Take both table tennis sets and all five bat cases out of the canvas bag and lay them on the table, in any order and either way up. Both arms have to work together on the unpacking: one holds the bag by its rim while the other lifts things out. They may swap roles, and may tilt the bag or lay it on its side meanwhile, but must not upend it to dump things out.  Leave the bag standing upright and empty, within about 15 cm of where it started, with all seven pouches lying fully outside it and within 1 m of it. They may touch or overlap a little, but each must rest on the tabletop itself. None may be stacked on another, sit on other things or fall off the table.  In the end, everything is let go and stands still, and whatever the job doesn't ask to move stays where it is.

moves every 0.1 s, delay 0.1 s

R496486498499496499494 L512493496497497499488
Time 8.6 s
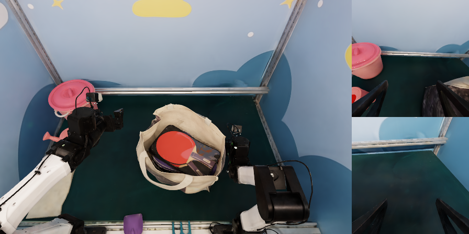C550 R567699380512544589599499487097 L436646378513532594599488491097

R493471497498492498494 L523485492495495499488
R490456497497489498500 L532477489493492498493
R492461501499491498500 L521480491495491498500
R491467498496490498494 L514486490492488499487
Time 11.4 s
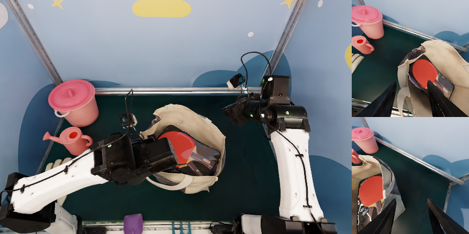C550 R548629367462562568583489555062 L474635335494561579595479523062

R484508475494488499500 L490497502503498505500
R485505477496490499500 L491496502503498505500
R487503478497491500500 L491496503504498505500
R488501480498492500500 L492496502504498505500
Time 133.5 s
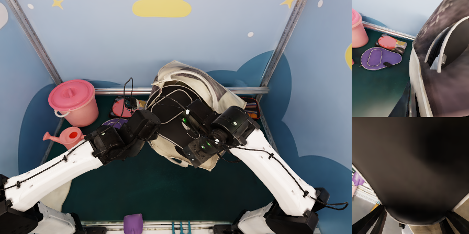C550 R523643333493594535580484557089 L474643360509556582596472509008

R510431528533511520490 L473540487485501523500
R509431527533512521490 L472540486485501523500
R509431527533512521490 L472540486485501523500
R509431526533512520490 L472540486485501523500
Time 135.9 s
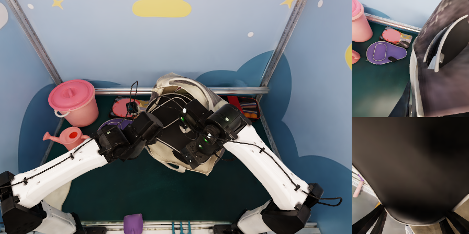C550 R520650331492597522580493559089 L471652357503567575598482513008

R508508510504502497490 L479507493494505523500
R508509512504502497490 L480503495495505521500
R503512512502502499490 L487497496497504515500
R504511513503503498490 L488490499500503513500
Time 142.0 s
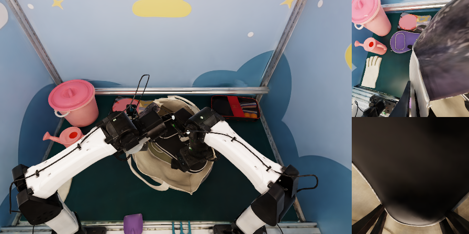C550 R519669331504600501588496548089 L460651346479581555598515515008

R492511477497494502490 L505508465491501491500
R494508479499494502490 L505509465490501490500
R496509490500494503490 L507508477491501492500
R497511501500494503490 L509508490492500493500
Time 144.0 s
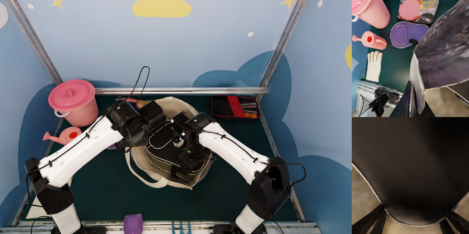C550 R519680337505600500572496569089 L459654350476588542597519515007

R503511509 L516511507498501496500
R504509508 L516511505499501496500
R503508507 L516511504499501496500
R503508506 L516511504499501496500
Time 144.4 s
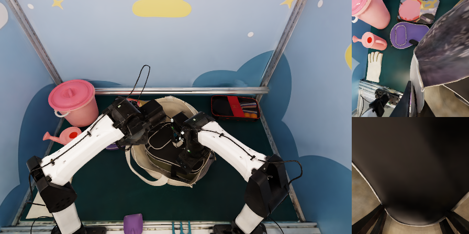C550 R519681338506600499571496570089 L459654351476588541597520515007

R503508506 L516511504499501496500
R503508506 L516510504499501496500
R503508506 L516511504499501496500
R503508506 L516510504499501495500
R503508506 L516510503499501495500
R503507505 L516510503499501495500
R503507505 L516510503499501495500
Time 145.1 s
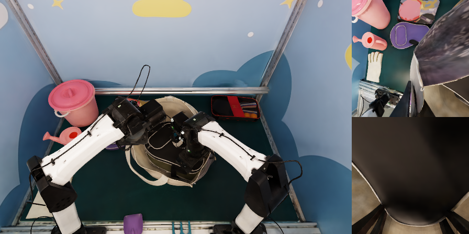C550 R519681338505600500571496570089 L459655351476588541597520515007

R505503496 L515505493501501494500
R506499486 L515500484502501492500
R508496478 L514496475504501490500
R510494470499500500490 L515492468505501488500
R512496466 L516495465503501487500
R510499466 L514494465502500487500
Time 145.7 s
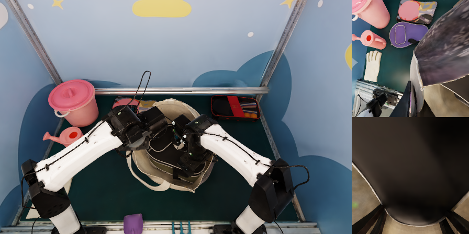C550 R522680333506600499571496570089 L462655345479587545598516514007

R507502467 L508492467502499488500
R506505469 L507491468502498488500
R503504478 L504490477502498489514
R501504487 L502489484501497490512
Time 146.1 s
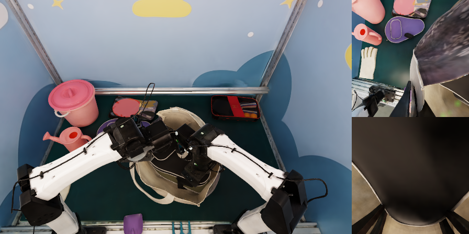C550 R525680324507600499570496571089 L465656336483587546598513512010

R498502493 L499491491501497492507
R497502492 L499498493499497495500
R497502492 L498499492498498497500
R497502492498501502490 L497500492498499498500
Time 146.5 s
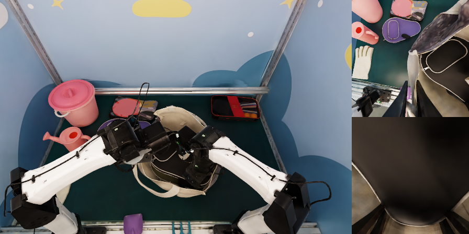C550 R525680325507600500571494570089 L466654336488586549599506514018

R497502492498501503490 L497500492498499498518
R497502492498501503490 L496500492498499498518
R497502492498501503490 L496500492498499498510
R496502491498501503490 L496500492497499498500
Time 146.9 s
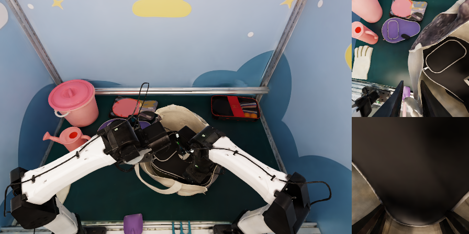C550 R525680325508600501571494570089 L466654336488586549599506514035

R496502491498500503490 L496500492497499498500
R496501492498500503490 L496500492497499498500
R495502497498500503490 L496498500500499499500
R494502503498501503490 L496497507503499499500
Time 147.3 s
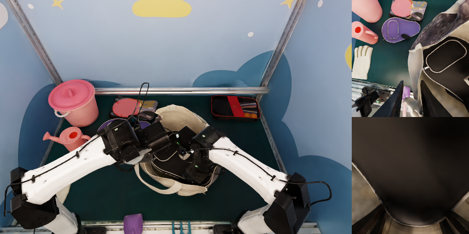C550 R525681324508600501572494570089 L466654336488586549599505514035

R493503508498501503490 L496495515506499500505
R492503511497501502490 L497494520508500500505
R490502515498501503490 L496494525510500501505
R489501516498500504490 L496494527510500502500
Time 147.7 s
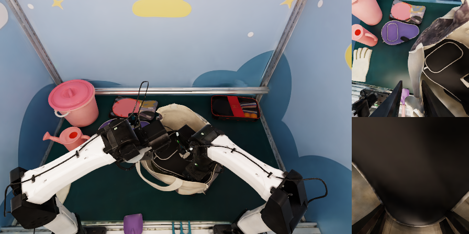C550 R525682327509600499573494568089 L467652341490584554599503515040

R489501516499500504490 L496496527511501500500
R489501517499500504490 L495497528512500499500
R488501516499500504490 L494498527513500498500
R489501515499500504490 L495495525513500496500
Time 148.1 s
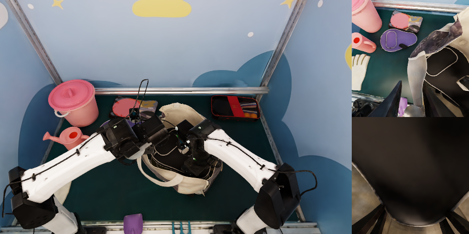C550 R524682332509600498574494567089 L467653347490579560599501514041

R489501512499500504490 L497493522513500495500
R490500508499499504490 L498492517510500496500
R491500507499499504490 L499492516509500497500
R491500507499500504490 L500493515508500496500
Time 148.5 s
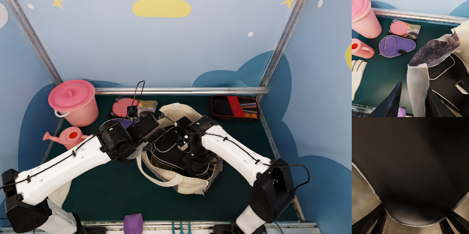C550 R524683335509600498574495567089 L467653352493574567599498513041

R491501508499500504490 L499495515508499496500
R491501508499500504490 L498494514508499496500
R491501509499500504490 L499493514509499495500
R491502508500500504490 L499493511507500496500
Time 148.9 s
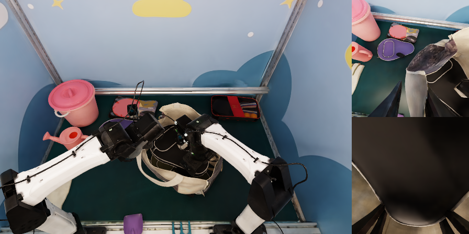C550 R524682336509600497574495567089 L467653355495571570599495513041

R491502507500501504490 L498493509506499497500
R491503506500501504490 L499492507505499497500
R491503506500501504490 L498494505504499498500
R491503506500501504490 L497495504503499498500
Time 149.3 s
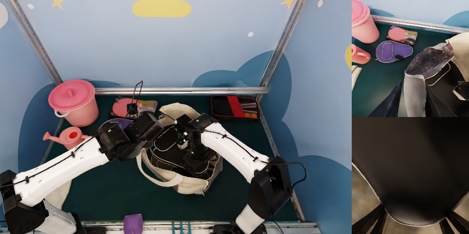C550 R524682336510599497574495567089 L467652356496569572599493512041

R491503506500501504490 L497496504503499498500
R491503506500501504490 L496496504503499498500
R492502506500501504490 L496495503503499498500
R493501505501501503490 L496495503503499499500
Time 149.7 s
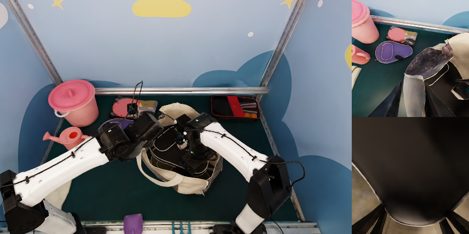C550 R523683336508600495574497567089 L467653356496569572599493512041

R495500505 L497495503503499498500
R495500505 L497495503502499499500
R496500505 L497495503502499498500
R496500505 L497495503502499498500
R496500505 L497495503502499498500
R496500505 L497495503502499498500
R496500505 L497495503502499498500
R496500505 L497496503
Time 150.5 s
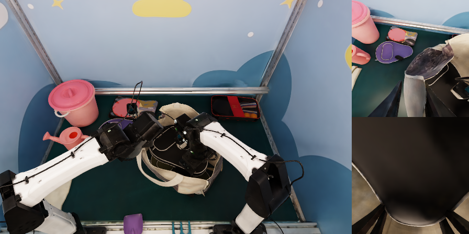C550 R523683336508600494574498567089 L467652356496569573599493512041

R496500505 L498497502
R497499504 L500499501
R498499503
R499498502
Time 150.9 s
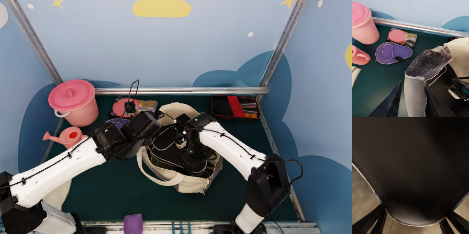C550 R522683337507600495574498567089 L466651357497568574599491513041

R499498502
R499498501
R499498501 L500502500
R499498501
R502505500502499501490 L502503496500499501500
R505512499 L504503492
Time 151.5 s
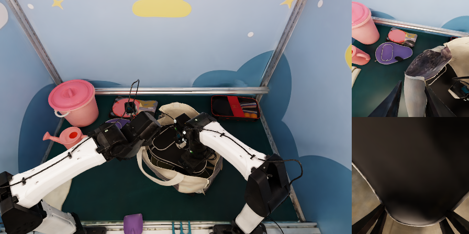C550 R522683337506600495574498567089 L466651357497568574599491513041

R508519497502498500490 L505505488500497501500
R511522494501497500490 L505506485499496501500
R513523492501497499490 L505508484498496501500
R515523490500497498490 L504509485498496501500
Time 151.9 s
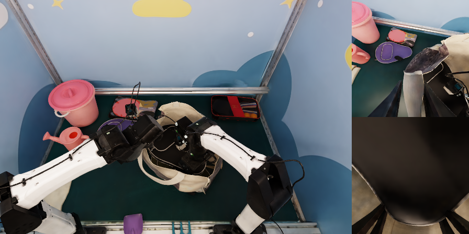C550 R522690338504600499573498568089 L468651354496567574599490514041

R516520489499497498490 L503508490498496502495
R516517489499497497490 L502507494498497502495
R516514487499497497490 L501507497498498502492
R515510487498498496490 L501505498499498502492
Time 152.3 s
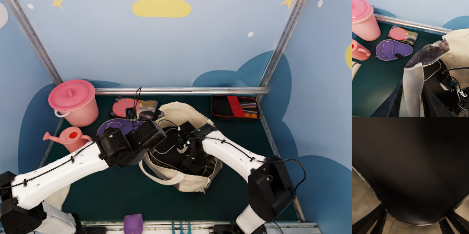C550 R523696338502600501572498570089 L468652352494567574598490516036

R515507486498498496490 L501504498499499502492
R515506486498498496490 L501504498499499502492
R516508485497498496490 L501504498499499502492
R517508484497498496490 L500505497498499503492
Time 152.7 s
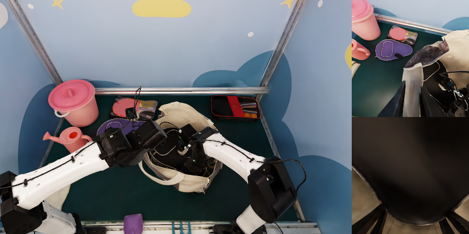C550 R524698338502600502571497570089 L469652352495567574598489517024

R516508484497498496490 L499505497498499503492
R516506484497499496490 L499505497498499504492
R515504485496499495514 L498505498498499504492
R514502485496499495509 L498505498498499504493
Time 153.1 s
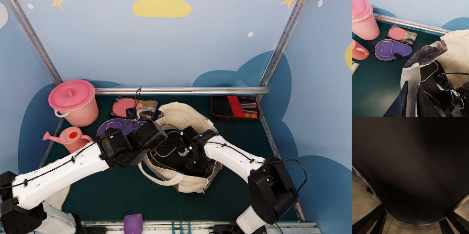C550 R524700338501600503571497571089 L469652352496567574598488516017

R514501485496499495508 L498505498498499504495
R513501484496499495500 L498505498498499504495
R513501482495499495500 L498505498498499504506
R513501482495499495500 L497505498498499504500
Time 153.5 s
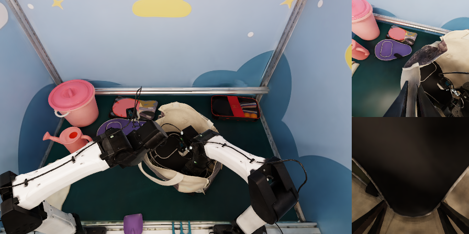C550 R525700339502600504571496570096 L469652352495567574598489516017

R513501482495499495500 L497505498499499503500
R513501482495499495500 L498504498
R513501482495499495500 L498504498
R512500483495499496500 L498504498
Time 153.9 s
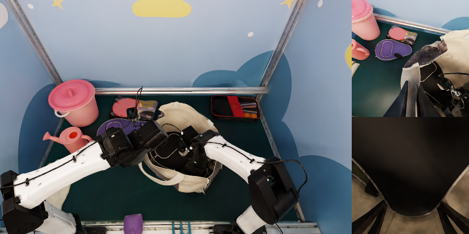C550 R526700338503600504571495570096 L469652352495567574598489517017

R509500486495499497500 L498504499
R506500490497499498500 L498504499
R504501493497499498500 L498504499
R503501494498499499500 L498504499
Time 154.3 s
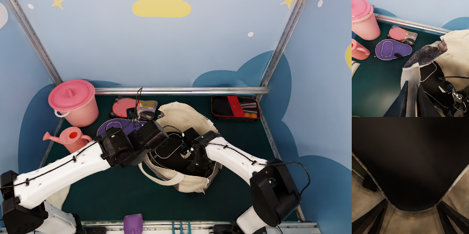C550 R527700336505600502571496570096 L469652352494567574598489517017

R503500495 L498504499
R502500495 L498504499
R502500495 L498504499
R502500495 L498504499
R502500495 L498504499
R502500495 L499504499
R502500495 L499504500
R502500495 L499504500
R502501496 L499504500
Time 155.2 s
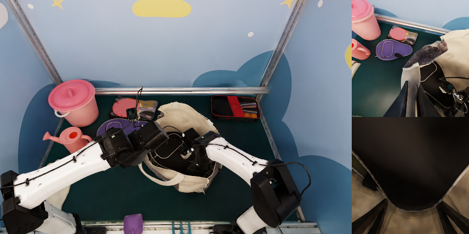C550 R527700335504600502570496571096 L469652351494567574598490517017

R503501496 L499504500
R503501497 L499504500
R502501497 L499504500
R502501497 L499504500
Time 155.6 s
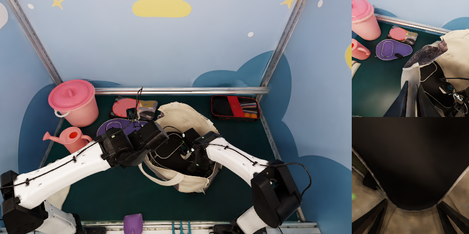C550 R527700335504600502570496571096 L469652351494567574598490517017

R502501497 L499504500
R502501497 L499504500
R502501497 L499504500
R502501497 L499504500
R501503500493501495500 L500504499
R500506503487501491500 L500504499
R498508506482501488500 L500504499
R496509511482500488500 L499504500
R493505513487500491500 L499504500
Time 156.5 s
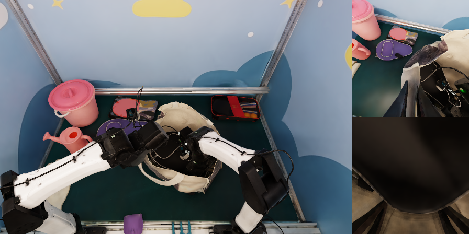C550 R527703336515598486570500572096 L469652351494567574598490517017

R492502514491500494500 L499504500
R490501514495500496500 L500504500
R488501516497500498500 L500504500
R485502518 L500504500
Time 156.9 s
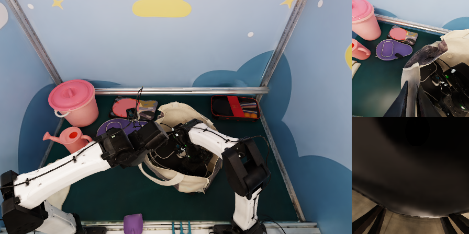C550 R525703338521595477570502571096 L469652351494567574598490517017

R482503521 L500504500
R484503520502501501463 L500504500
R485504518504501502463 L500504499
R487505518506501503471 L501504499
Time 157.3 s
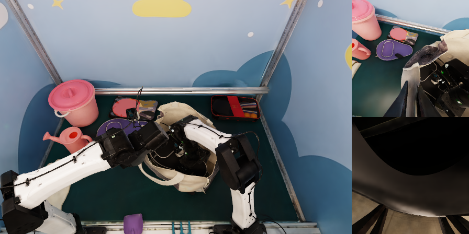C550 R524702339524593472570503571088 L469652351493567574598490518017

R488506517506501504473 L501504499
R488506517506501504473 L500504499
R488506517506501504473 L500504500
R490497508508500506490 L500504500
R493487499511499509490 L501504499
R496478490513498511490 L501504499
R498469483514497513490 L501504499
